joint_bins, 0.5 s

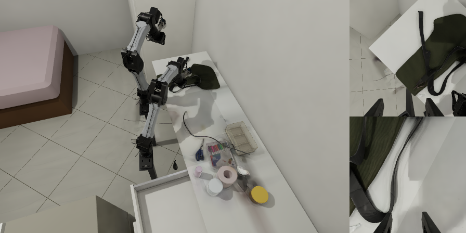R joints 61 140 131 -64 7 24, 275 267 80, 23 19 -95, 59 -81 -2, 39. L joints 62 80 104 -85 4 6, 146 452 327, 28 40 -87, 82 -58 0, 50. Camera 133 -652 1061, 6 56 -83, 99 -10 0

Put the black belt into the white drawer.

134 131 134 124 131 131 108 128 128 128 128 128 128 134
